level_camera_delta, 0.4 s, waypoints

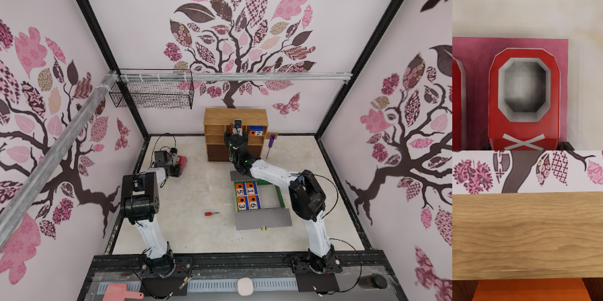R 55 625 643, 2 8 100, 100 1 -3, 64. L -271 855 575, 12 76 64, 98 0 -17, 47. Camera 890, 1 77 64, 100 -1 0

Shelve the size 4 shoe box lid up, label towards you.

R499495398500501500496 L551415486516497453516
